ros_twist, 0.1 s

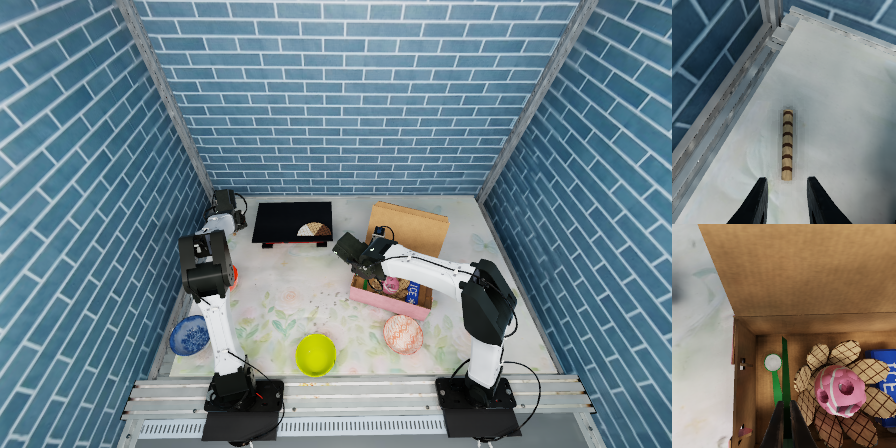R 338 -53 128, 56 -21 -80, -33 -95 2, 6. L 552 455 66, 56 32 -77, 49 -87 -1, 29. Camera -135 77 889, 64 -2 -77, -1 -100 1

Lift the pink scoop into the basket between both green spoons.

right_twist: {linear: {x: 0.001, y: 0.003, z: -0.070}, angular: {x: 0.00, y: 0.00, z: 0.00}}
right_gripper: {position: 0.003}
left_twist: {linear: {x: 0.000, y: 0.000, z: 0.000}, angular: {x: 0.00, y: 0.00, z: 0.00}}
left_gripper: {position: 0.029}
